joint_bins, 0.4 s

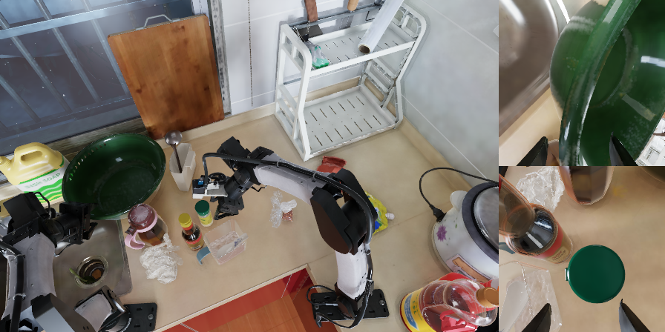R joints 40 111 84 -44 -34 -51, 265 42 97, -16 60 -78, 98 16 -8, 56. L joints 34 61 39 -38 29 -51, 255 383 118, 64 -15 -76, 74 -16 65, 50. Camera -112 -47 875, 55 -2 -83, -5 -100 -1

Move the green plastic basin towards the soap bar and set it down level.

129 128 128 128 129 129 156 128 128 128 128 128 128 139
